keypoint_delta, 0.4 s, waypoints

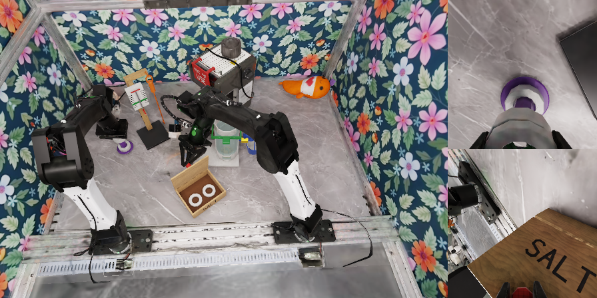R -132 718 393, -42 74 -52, 53 67 52, 16. L -420 791 550, -12 97 21, 99 10 7, 49. Camera 875, -1 85 53, 100 1 0

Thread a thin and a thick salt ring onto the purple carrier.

R500500500507509507492490493 L498523498488499501515502504
